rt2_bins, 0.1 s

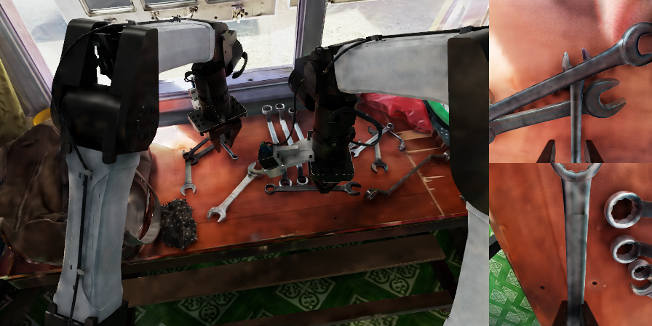R 307 -87 50, -4 -3 -100, 100 3 -4, 11. L 426 116 27, -1 -5 -100, 56 -83 3, 25. Camera -80 0 553, 65 9 -75, 9 -100 -5

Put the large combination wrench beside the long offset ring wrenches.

0 127 129 123 129 128 133 255 129 129 128 121 125 129 183
